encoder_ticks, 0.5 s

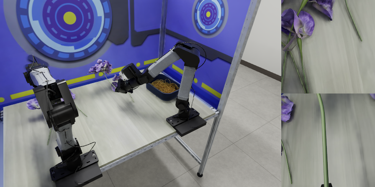R joints 44 86 41 8 9 53, 310 -42 114, 67 44 -60, 2 -82 -58, 1. L joints 6 69 62 -62 14 12, 263 294 179, 36 -22 -91, -18 -97 16, 24. Camera -581 316 765, 70 -41 -58, -51 -86 0
2554,3029,2512,2142,2152,2651,1,2114,2837,2748,1343,2211,2183,24

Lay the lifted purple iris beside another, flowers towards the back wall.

2529,3170,2421,2342,2109,2624,0,2296,2834,2666,1391,2250,2471,24
